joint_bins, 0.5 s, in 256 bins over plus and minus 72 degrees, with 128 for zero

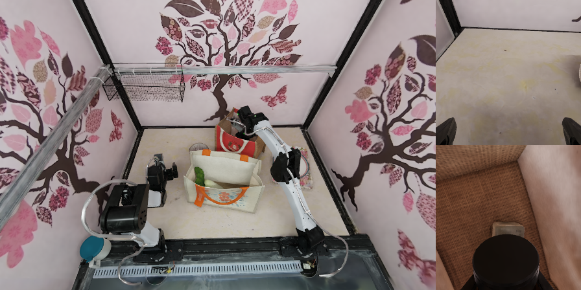R joints 22 149 152 -71 4 -17, 539 -102 116, 36 7 -93, 58 -80 17, 42. L joints 1 91 19 50 -4 -1, 382 330 96, 93 10 -36, 10 -99 -1, 96. Camera -131 68 878, 64 -2 -77, -3 -100 1

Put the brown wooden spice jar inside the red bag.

128 129 127 128 129 127 151 128 128 128 128 128 128 254
